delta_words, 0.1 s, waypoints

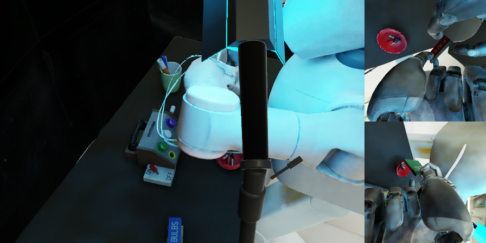R 171 762 865, 55 73 -42, 83 -41 38, 33, tips -43 -80 198, -39 -121 197, -20 -80 96, 0 -81 91, 19 -87 80. L 203 783 822, 14 86 48, 95 -25 18, 5, tips -36 92 192, -36 106 192, -19 77 100, 2 78 95, 21 84 84. Camera 984, 0 73 68, 100 0 0

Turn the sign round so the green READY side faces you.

R right 10 down 12 near 8 close 3t500501500 L near 1 tipaway 0 close 5t500500500i500500500r500500500
